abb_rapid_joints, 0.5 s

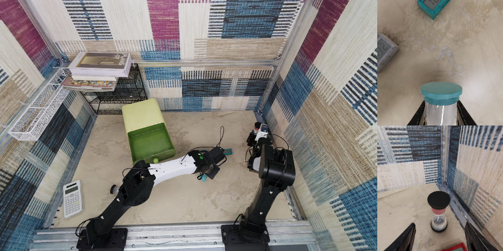R joints -19 113 41 63 2 0, 467 -470 113, 92 -34 -18, -35 -94 1, 66. L joints -62 138 117 -43 -10 -15, 289 -184 53, 33 -29 -90, -70 -71 -2, 34. Camera -109 -60 904, 63 -2 -78, -3 -100 0
T_ROB_R: MoveAbsJ [-18.9,113.2,41.1,63.0,1.5,0.2], vmax, fine, tool0;
T_ROB_R: g_MoveTo 66.0;
T_ROB_L: MoveAbsJ [-62.0,138.3,116.8,-43.4,-10.0,-15.1], vmax, fine, tool0;
T_ROB_L: g_MoveTo 34.4;

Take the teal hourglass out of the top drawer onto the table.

T_ROB_R: g_MoveTo 66.3;
T_ROB_L: MoveAbsJ [-61.7,140.4,114.2,-38.0,-8.6,-14.3], vmax, fine, tool0;
T_ROB_L: g_MoveTo 0.0;
